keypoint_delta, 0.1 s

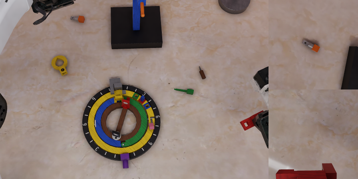R 281 674 209, -18 91 38, 90 0 43, 25. L -185 668 526, 6 88 48, 95 -19 24, 29. Camera 845, 0 92 39, 100 0 0

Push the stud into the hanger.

R500500500510500504491500495 L507515507499500504501510480
